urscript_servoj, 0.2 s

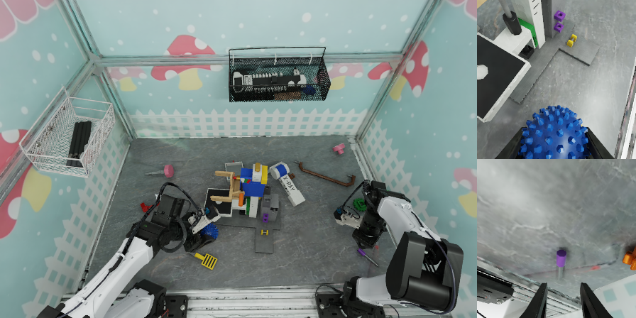R joints -17 81 49 -63 10 -62, 182 -389 69, -13 -15 -98, 71 -71 1, 35. L joints -21 55 36 -38 29 36, 197 143 127, 27 -62 -74, -91 -42 2, 59. Camera -121 48 892, 63 -1 -77, -1 -100 0
servoj([-0.2984, 1.4151, 0.8625, -1.1001, 0.1774, -1.0749]) # right
rq_move(160) # right
servoj([-0.3638, 0.9642, 0.6303, -0.6652, 0.5035, 0.6347]) # left
rq_move(97) # left

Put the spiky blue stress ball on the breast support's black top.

servoj([-0.2320, 1.1149, 0.7032, -0.6835, 0.7137, 0.8638]) # left
rq_move(102) # left
